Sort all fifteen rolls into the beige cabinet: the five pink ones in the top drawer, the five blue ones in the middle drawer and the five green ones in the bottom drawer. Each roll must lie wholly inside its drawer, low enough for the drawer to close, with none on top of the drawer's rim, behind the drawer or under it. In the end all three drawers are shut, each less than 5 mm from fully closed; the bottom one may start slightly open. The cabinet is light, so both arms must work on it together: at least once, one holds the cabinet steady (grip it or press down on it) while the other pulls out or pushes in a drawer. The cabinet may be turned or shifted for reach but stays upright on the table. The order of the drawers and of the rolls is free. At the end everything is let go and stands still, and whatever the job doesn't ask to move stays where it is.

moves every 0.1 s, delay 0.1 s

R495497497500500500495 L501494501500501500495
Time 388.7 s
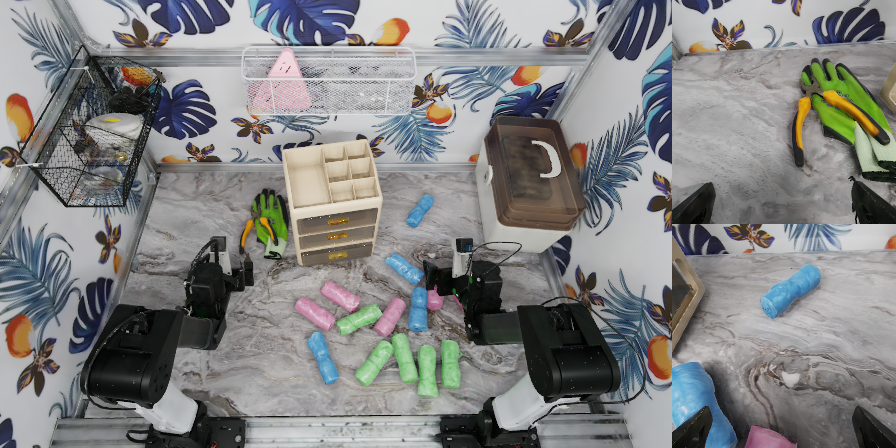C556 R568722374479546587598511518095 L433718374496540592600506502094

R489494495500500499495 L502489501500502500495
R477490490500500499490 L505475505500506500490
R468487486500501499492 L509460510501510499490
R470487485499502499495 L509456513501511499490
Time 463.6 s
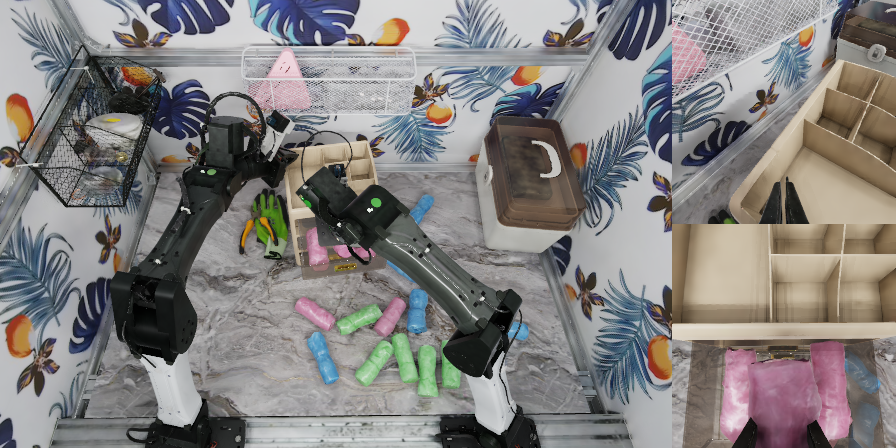C556 R499671366493583555599499515027 L477664407564544563569504427005

R495497501503501499500 L497527494489499502500
R497497503504501500500 L497527494489498503500
R496499505504501500500 L497527494490498503500
R494501505504501500500 L497527494489499503500
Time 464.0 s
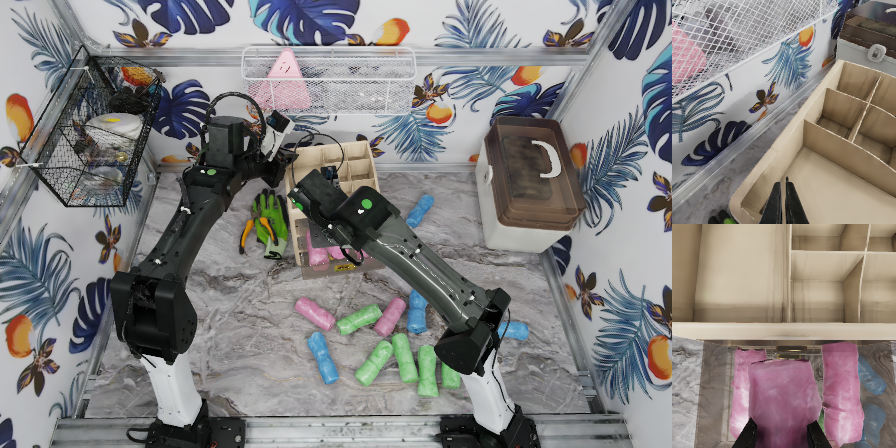C556 R498672366493583555599498515027 L477664407564544563569504427005

R495499504504501501500 L496527494489498502500
R496501504504501501500 L496527494489498502500
R496502504503501500500 L497527494489499502500
R497499504504501501500 L497527494489499502500
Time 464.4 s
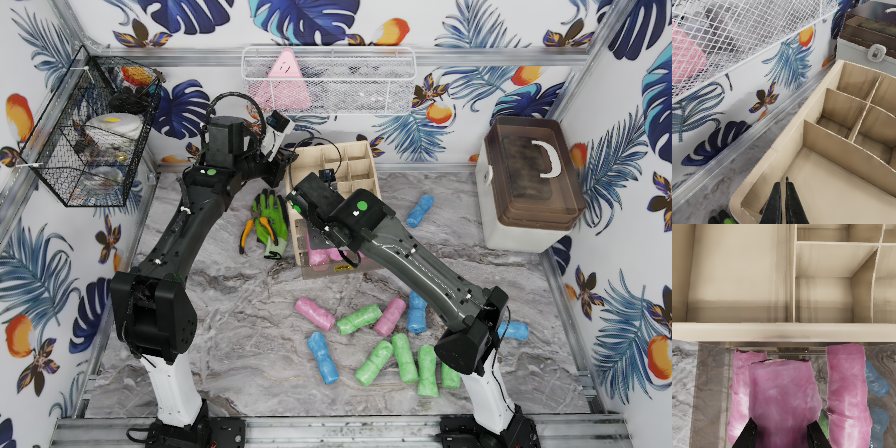C556 R498676367495584554599496515027 L477664407564544563569504427005

R497493504505501502500 L497527494489499502500
R498493503505501502500 L497527494489499503500
R499489503505501502500 L497527494489498503500
R499487502505501503500 L497527494489498503500
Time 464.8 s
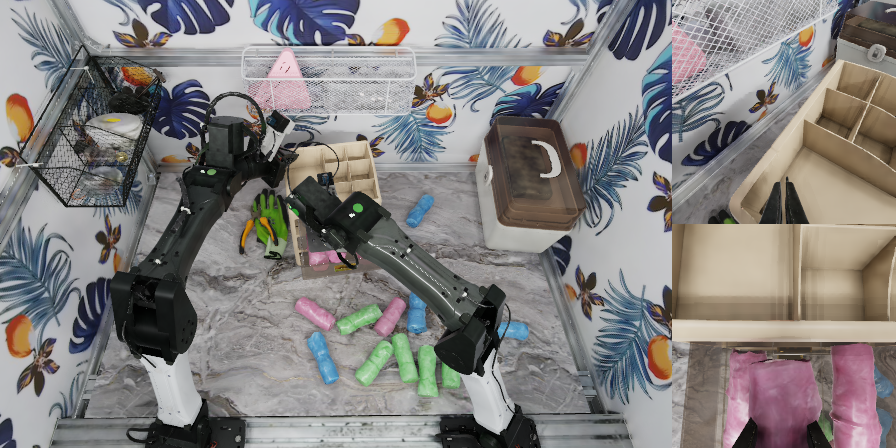C556 R497678367495584554599496515027 L477664407564544563569504427005

R500485502505501503500 L497527494489499502500
R500485502505501502500 L496527494489498502500
R500484501505501502500 L496527494489498502500
R500484501505501502500 L497527494489499502500
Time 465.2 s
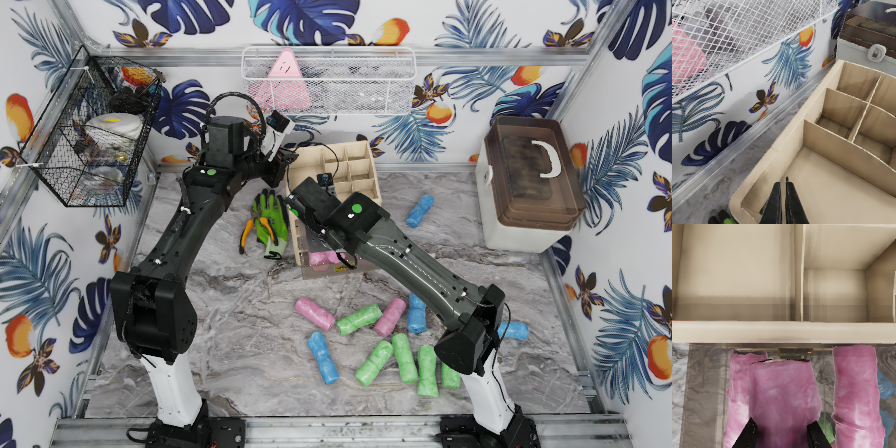C556 R497678367495584554599496515027 L477664407564544563569504427005

R500484501505501502500 L497527494489499502500
R500484501505501502500 L497527494489499502500
R501484501505501502500 L497527494489498503500
R500484501505501503500 L497527494489498503500
R500485501504500503500 L497527494489499503500
R500485501504500503500 L496527494489498502500
